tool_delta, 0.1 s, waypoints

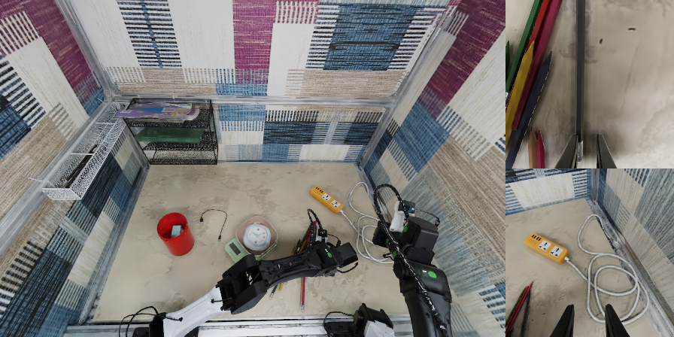R 442 636 339, 26 55 79, 95 0 -32, 29. L 263 852 298, 16 92 36, 97 -8 -23, 16. Camera 872, 2 74 67, 100 -2 0

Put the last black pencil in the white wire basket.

R500500501500501500501 L494497504502497501501
